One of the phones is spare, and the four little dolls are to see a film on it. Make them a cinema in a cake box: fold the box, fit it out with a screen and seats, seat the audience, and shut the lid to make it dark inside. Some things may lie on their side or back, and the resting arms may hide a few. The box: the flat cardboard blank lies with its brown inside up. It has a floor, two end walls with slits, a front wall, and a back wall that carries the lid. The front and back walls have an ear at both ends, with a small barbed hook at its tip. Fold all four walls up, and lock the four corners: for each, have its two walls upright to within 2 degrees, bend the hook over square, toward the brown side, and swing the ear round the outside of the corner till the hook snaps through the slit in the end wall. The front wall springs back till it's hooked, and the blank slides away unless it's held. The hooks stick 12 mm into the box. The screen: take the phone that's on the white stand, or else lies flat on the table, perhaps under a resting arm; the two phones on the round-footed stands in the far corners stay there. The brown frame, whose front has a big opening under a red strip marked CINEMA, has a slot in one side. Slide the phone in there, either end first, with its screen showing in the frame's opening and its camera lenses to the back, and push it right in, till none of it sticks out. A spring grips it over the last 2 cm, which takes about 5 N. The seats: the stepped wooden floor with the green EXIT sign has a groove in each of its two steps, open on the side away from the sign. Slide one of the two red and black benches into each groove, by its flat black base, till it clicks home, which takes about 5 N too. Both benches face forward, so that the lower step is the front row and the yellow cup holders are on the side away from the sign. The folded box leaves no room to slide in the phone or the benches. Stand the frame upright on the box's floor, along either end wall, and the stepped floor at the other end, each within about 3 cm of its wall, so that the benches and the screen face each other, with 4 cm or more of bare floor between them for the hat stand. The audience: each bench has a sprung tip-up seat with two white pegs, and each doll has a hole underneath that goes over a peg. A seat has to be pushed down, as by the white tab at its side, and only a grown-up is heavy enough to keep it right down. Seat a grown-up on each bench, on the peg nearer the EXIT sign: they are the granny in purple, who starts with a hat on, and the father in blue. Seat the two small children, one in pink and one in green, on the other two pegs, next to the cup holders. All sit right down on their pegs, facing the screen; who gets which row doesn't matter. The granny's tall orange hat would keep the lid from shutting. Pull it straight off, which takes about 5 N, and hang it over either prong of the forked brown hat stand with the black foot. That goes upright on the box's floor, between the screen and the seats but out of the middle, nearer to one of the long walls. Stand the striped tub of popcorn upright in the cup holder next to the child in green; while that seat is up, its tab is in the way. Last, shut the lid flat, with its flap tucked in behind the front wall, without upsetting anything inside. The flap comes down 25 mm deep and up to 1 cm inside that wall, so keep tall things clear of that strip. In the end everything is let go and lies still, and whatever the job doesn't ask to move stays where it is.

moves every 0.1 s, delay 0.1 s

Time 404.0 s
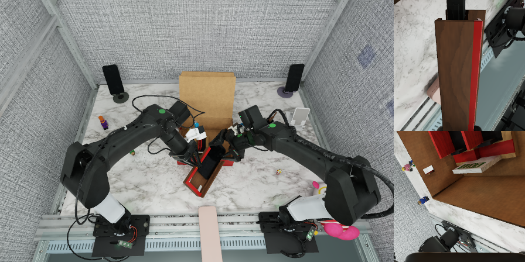C556 R514677349425566503561571464073 L498670329559572463561430462018

R500503500
R500502501
R501503500
R501502500
R501502500
R501502500
R501502500
R501502500
R501502500
R501502500500500499516
R501502500500500499516
R501502500500500499515
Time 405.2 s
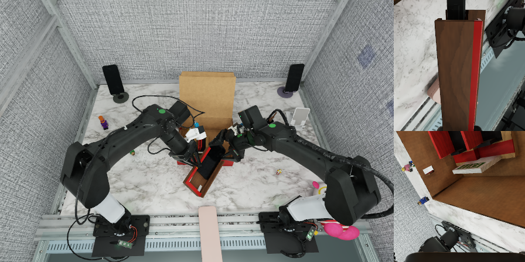C556 R514678349426567504561570464086 L498670329559572463561431462018

hold
hold
hold
R506495502
R513491505
R517487506
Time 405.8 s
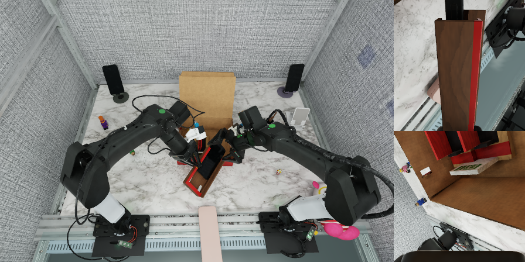C556 R515678349427568504562569464087 L498670329559572463561431462018

R518481508
R513480510499498502500
R507481513499497503500
R502482515499496504460
R500486516498496504460
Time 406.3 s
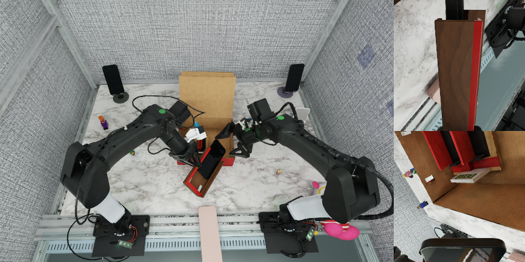C556 R521674354427568505562569464069 L498670329559572463561431462018

R500489510497497504460
R497492509498498504460
R494495509498498504461
R493496511498498504481
R492496511499498504500
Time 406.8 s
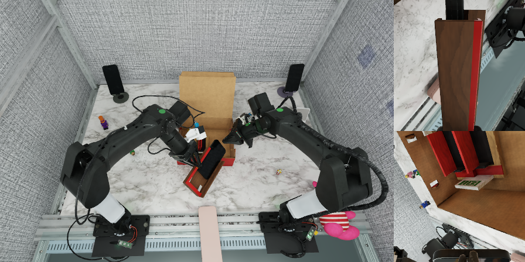C556 R522674358427568502562569464000 L498670329559572463561431462018

R492496509500499504500
R491495508500499504500
R490496509501499504500
R490497510500499504500
R491495508501500504500
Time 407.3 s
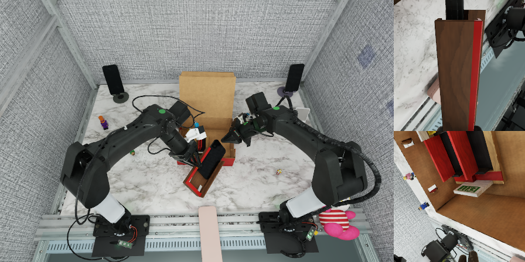C556 R521676360427568501563568463000 L498670329559572463561431462018

R492492507501500504500
R493491505501500504500
R494491504500500504500
R494492504500500504500
R494492504499500504500
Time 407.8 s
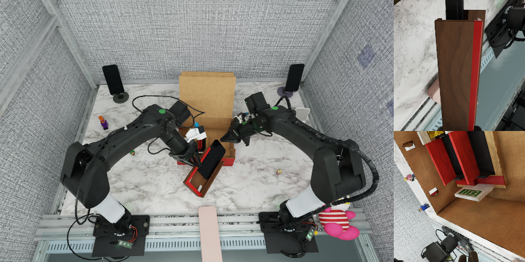C556 R520677361426568502563569464000 L498670329559572463561431462018

R495492503499500503500
R496494503
R497497501
hold
hold
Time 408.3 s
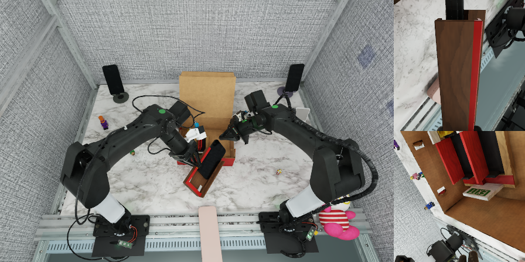C556 R519675362424565502560571463000 L498670329559572463561431462018

hold
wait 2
R497500494
R494500487
R492499481
R494499478
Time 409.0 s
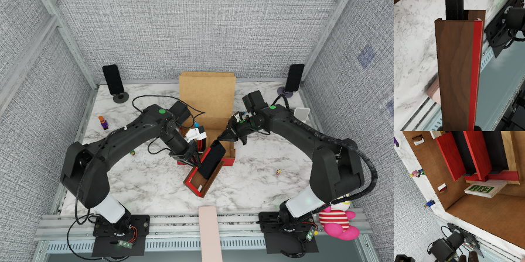C556 R516674359424565500560571464000 L498670329559572462561430462018

R496499477
R496500477
R497503481 L501500503
R499504486501503498500 L501501504
R501505489501503498500 L501501505
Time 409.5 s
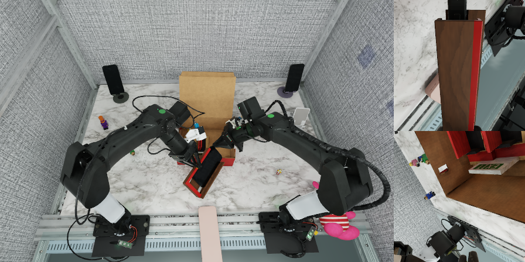C556 R512673352423564499560572465000 L498670328559571462561430463018

R501505489501503498500 L502501506
R501504488 L502501507
R500504488 L503500508
R502504491 L502500508
R502504491 L503499509
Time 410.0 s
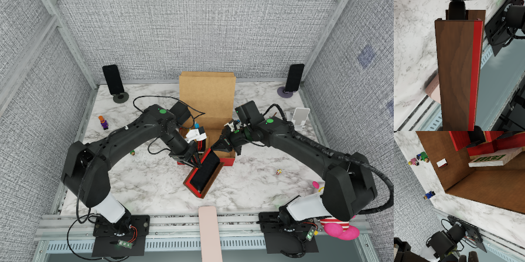C556 R510673349423564501560572464000 L498670328558571461561430463018

R501504489 L503498510
R501504489 L503498510
R501504488 L503498510
R500504488 L503497511
R500504487 L504497511503499499490
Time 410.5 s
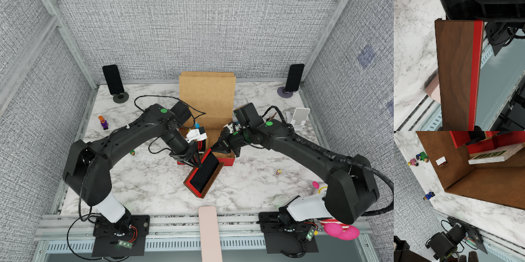C556 R509673348424565502560571464000 L498670328558571460562430464018

R501504488 L504497512504499498490
R501503489 L505497513504499498490
R502503489 L505497513505499498490
R502503489 L505497513505499498490
R502502489 L505497513505499497490
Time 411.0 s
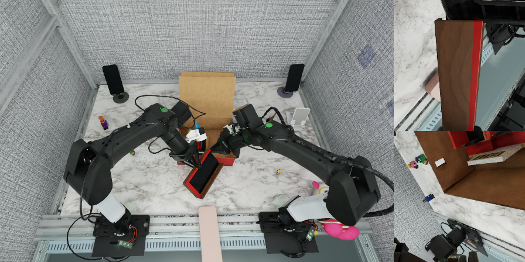C556 R509673347425566504560571463000 L498670328557571459562430465018

R501502489 L505497512505500497490
R500503489498497500500 L504498512505500498490
R500504489496497500500 L504498511504499498490
R500503489496497500500 L503499510505499497490
R500503489496497500500 L503498510505499497490
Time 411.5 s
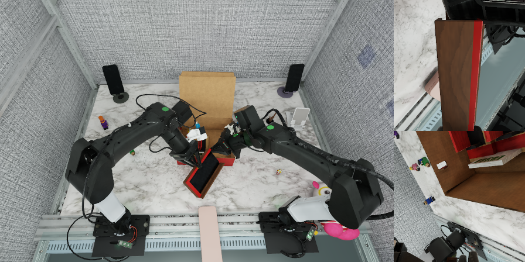C556 R510673348425565507559572465000 L498670328556571458563430465018

R500502489496497500500 L503498510505499497490
R500502489496497500500 L503498510505499497490
R500503489496497500500 L503498510505499497490
R500503489495497500500 L503498510505499497490
R500502489495497500500 L503498510505499497490
R500503489495497500500 L503498510505499497490
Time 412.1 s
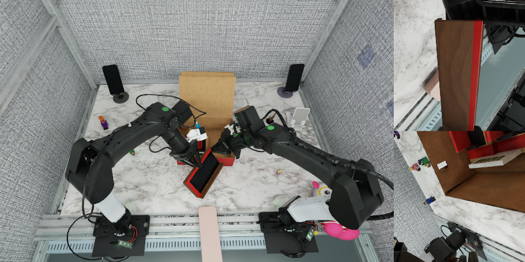C556 R510673348424565507559573465000 L498670328556571458562430465018

R499503489495497500500 L503498510505499497490
R500502489495497500500 L503498510505499497490
R504503498495497500500 L502498507505499497490
R508504506495497500500 L501498504505499497490
R508503506495497500500 L501498504505499497490
R509504510496497499500 L499499501504500498490
R510505512497498498500 L496499496
R510504515497498498500 L495499493
R508502514 L494499492
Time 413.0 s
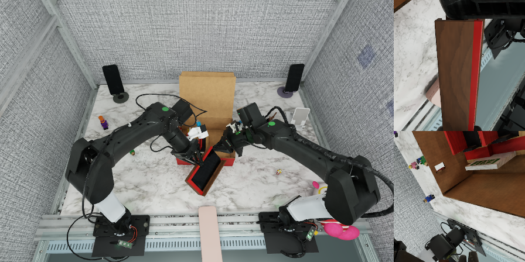C556 R512674349424565503559572463000 L500670331559571462560430462018

R507500516 L492500490
R507499517 L491501488
R507500519 L491501488498500502490
R508500521 L491502486497500503490
R509500523503502499500 L491502486496500503490
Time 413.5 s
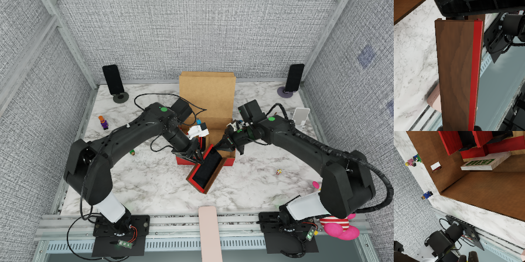C556 R513674350424564498560570463000 L500669332561571464559430460018

R509499526505503499500 L493503488496500504490
R508498527506504499500 L494504490495500504490
R507497527507504498500 L495504491495500504490
R506497526507504498500 L496504492496500503490
R506498526507504498500 L496503493497500503490
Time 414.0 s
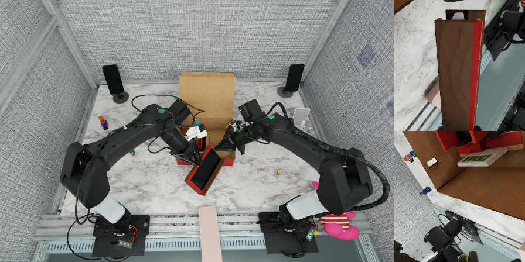C556 R514675350423564494561570462000 L499669330560571464559430460018

R506499526507505498500 L498502496
R506499526507505498500 L499500497
R506499522507504498500 L501499499
R504500516506503498500
R502501510505502498500
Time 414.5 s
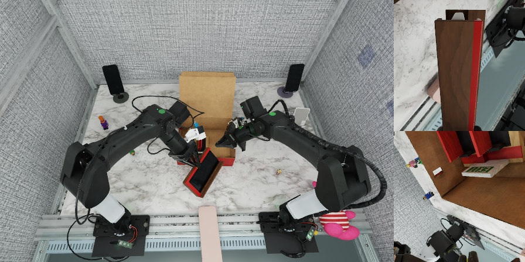C556 R515674354423564499560571463000 L498670329559572462561430462018

R501501506503502499500
R500500504
R500500502
hold
hold
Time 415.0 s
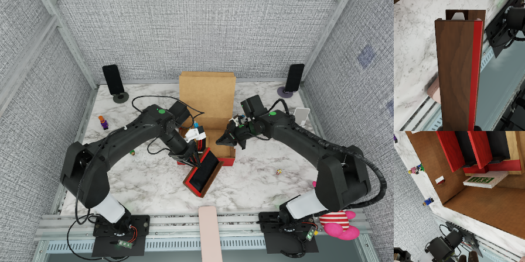C556 R516674356424565502561571465000 L498670329559572462561430463018

hold
hold
R507501498504495498540
R513502497510490495540
R519502495515485493525
R521502493517482492500
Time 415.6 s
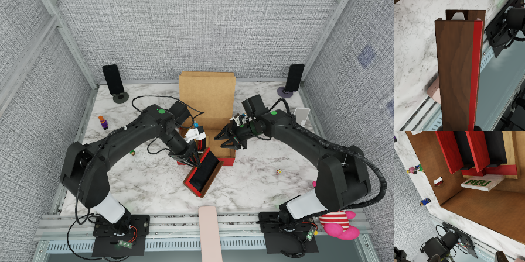C556 R518675357425567502563572471039 L498670329559572462561430463018

R522501492518480491500
R522500491518479491500
R522500490518479491500
R523500489518478491500
R524499488518477491500
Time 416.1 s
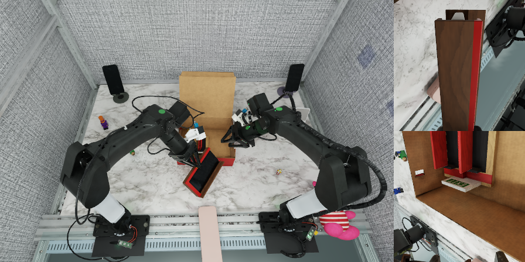C556 R526677356433574501574567503039 L498670329559572462561430463018

R524497489518477491500
R523497489517476491500
R523498488516476491500
R524498487515476491500
R524498487515476491500
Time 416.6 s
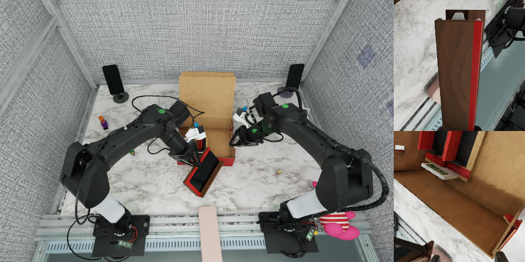C556 R533677355440580501576556532039 L498670329559572463561430462018

R524498487514475491500
R524497487514474491500
R524498487513474491500
R524498486512474491500
R524498485511474491500
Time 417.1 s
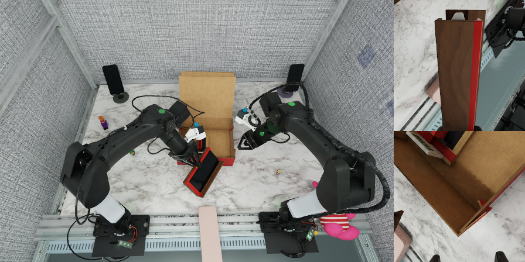C556 R542678354450586501567539563039 L498670329559572463561430462018

R524498486511474491500
R524498485510474491500
R524498485509473491500
R523498485508473491500
R523498485508473491500
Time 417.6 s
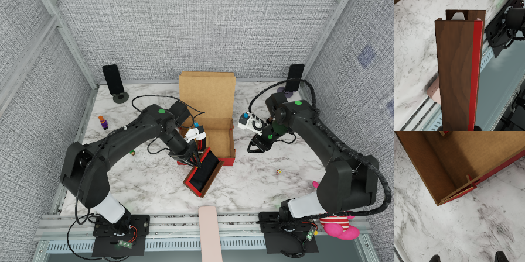C556 R550678353458591501548521585039 L498670329559572463561430462018

R524498484507473491500
R524498483506472491500
R524498483506472491500
R524498483505472491500
R524498483504472491500
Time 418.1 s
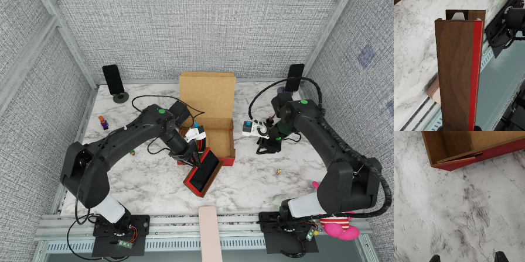C556 R557679352467594501524508597039 L498670329559572463561430462018

R524498482503472491500
R517498483501479493500
R516498483500480493500
R515498483499481494500
R516498483498482494500
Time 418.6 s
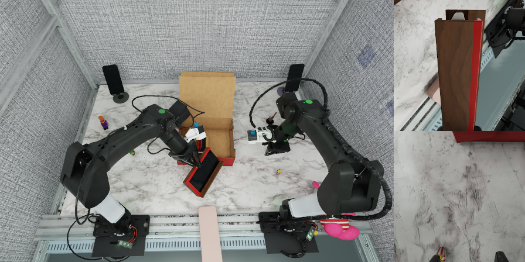C556 R564679351475597500496498600039 L498670329559572463561430462018

R513497483497487495500
R511497483497488495500
R511498483497488496500
R512498483497487495500
R513498482497487495500
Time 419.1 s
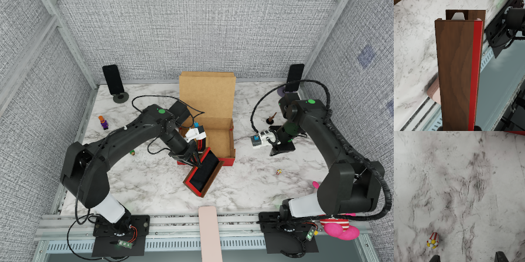C556 R567679351479598500482496598039 L498670329559572463561430462018

R511498482496489496500
R508498482495493497500
R505498482495495498500
R503498482494497498500
R503498482494498498500
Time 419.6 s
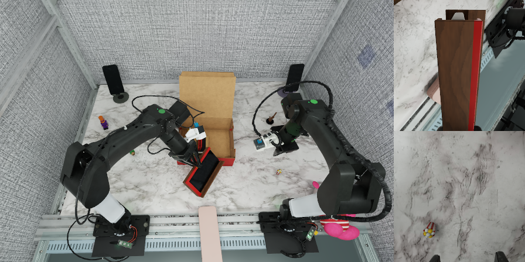C556 R570679351482598501473494596039 L498670329559572463561430462018

R503498482494499498500
R502498484494499499500
R501499487495499499500
R501501492496499499500
R500501496
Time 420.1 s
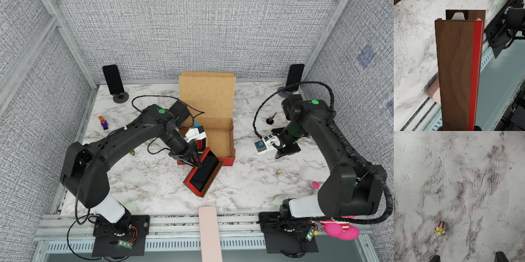C556 R570678347483599496472499596039 L498670329559572463561430462018

hold
hold
hold
L507494499506504503490
L515487498512508507490
L522486497516512510490
